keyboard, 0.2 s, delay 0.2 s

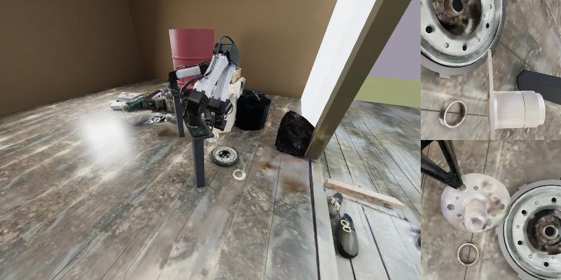R 45 501 852, -4 82 57, 93 23 -27, 55. L 8 593 977, 21 65 -73, 4 -75 -66, 4. Camera 789, 0 58 82, 100 0 0

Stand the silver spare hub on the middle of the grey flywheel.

R> a2 f1 w4 L> x4
